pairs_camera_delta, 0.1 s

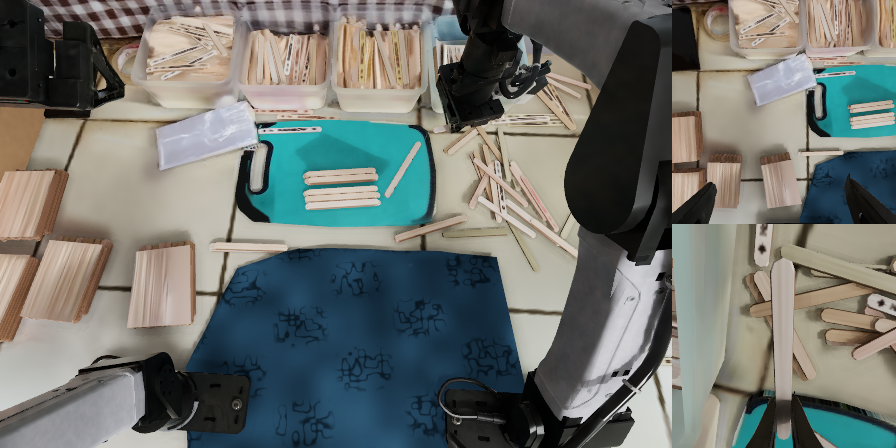R 195 -165 603, 5 32 95, 23 92 -32, 10. L -249 -126 332, 5 -9 99, 100 6 -5, 92. Camera 555, -2 -37 -93

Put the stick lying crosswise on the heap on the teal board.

R: position x=-40 y=-1 z=+1 rotation rx=-0.3 ry=-0.6 rz=+1.0 grip=-7 | L: position x=+0 y=+0 z=+0 rotation rx=+0.1 ry=+0.0 rz=+0.0
